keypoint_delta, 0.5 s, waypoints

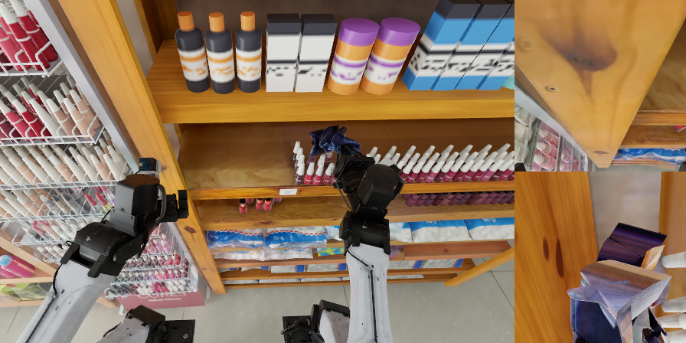R 221 470 457, -5 3 100, -11 99 -3, 17. L -233 542 365, -4 57 82, 100 1 5, 95. Camera 836, 0 78 63, 100 0 0

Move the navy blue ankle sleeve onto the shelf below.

R498461505504491498509458503 L500500500
